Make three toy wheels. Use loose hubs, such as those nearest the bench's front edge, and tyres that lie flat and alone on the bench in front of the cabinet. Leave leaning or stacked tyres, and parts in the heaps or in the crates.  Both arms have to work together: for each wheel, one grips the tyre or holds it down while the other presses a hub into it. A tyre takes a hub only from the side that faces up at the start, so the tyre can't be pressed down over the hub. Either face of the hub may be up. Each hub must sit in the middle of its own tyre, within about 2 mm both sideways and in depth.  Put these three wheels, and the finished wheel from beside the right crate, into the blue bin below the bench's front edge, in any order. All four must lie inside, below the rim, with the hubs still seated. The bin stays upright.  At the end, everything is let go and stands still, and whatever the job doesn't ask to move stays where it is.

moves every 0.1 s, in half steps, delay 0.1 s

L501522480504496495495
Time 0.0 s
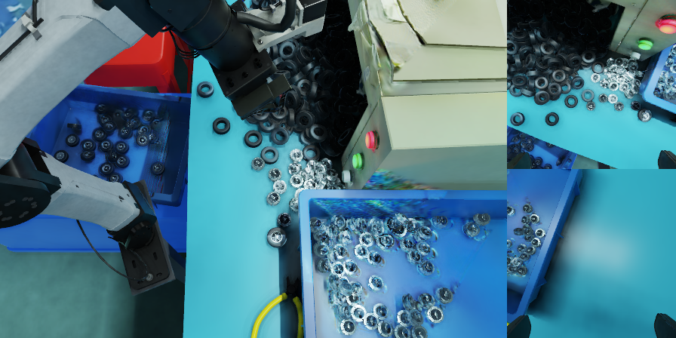C567 R557609201544588517535501406092 L504610329541589518539500408093

L501546463506492488495
L494540460506492491500
L488536459506486488491
L496544459508484484491
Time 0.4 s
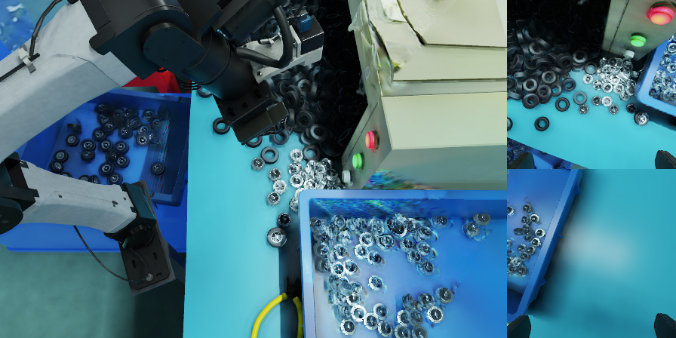C567 R557609201544588517535501406092 L505617322546586520539501408084

L493560451508482484500
L489540471505482489500
L490538475505478489492
L496544471510478486492
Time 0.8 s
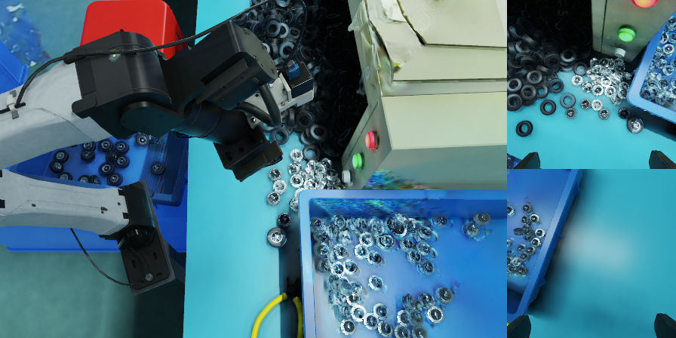C567 R557609201544588517535501406092 L505627313552582525542501409074

L493560459508478484500
L491538480508478487500
L491536484510474486492
L497540475511476480492
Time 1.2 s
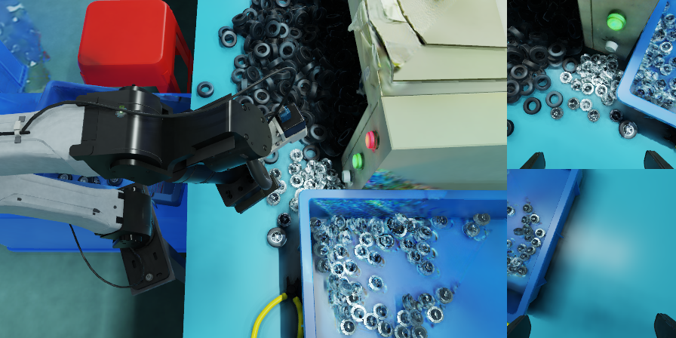C567 R557609201544588517535501406092 L505636305555578530545503411067

L495554465511476480500
L492534486508474484500
L495532489509472481492
L501538480510474476491
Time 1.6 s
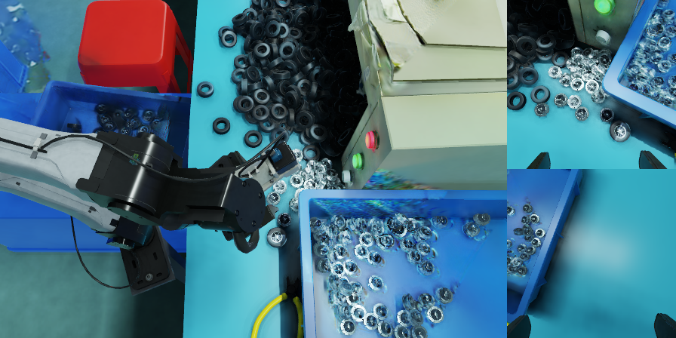C567 R557609201544588517535501406092 L505645298559573536549503413059

L499556467511474478500
L498534487509476481500
L500536490508474477492
L504542485510474473492
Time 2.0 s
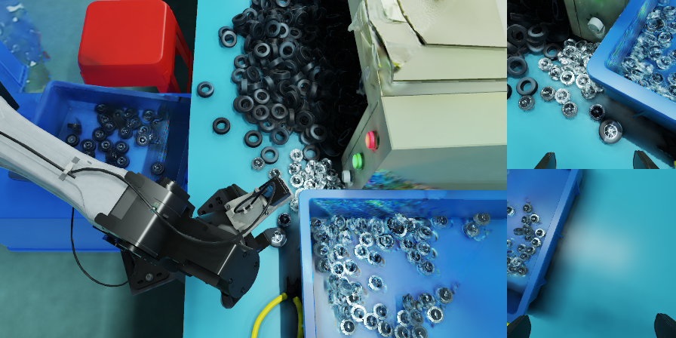C567 R557609201544588517535501406092 L505653292560568542554504416053

L503556476513476474500
L505558487510478476500
L505548497505482477500
L507534503503486480500
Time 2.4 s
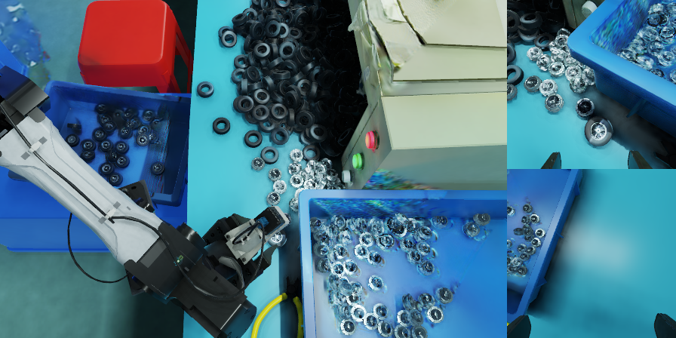C567 R557609201544588517535501406092 L506665287562561549561503420050

L503524505504490488500
L503520508504494492500
L503518508505496494500
L500518510507496495500
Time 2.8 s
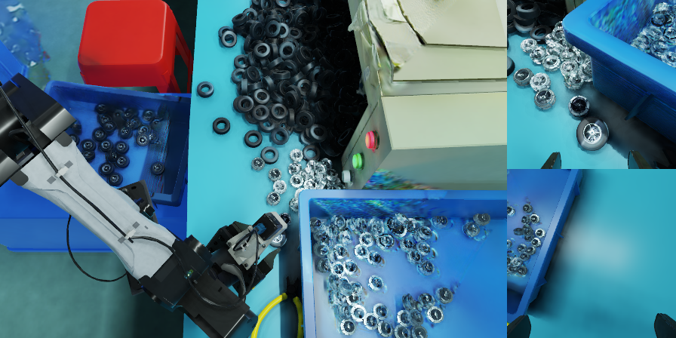C567 R557609201544588517535501406092 L507670287563560550562501422050

L501516512507496495500
L501514512505498497500
L501514512505498497500
L501514512506498498500
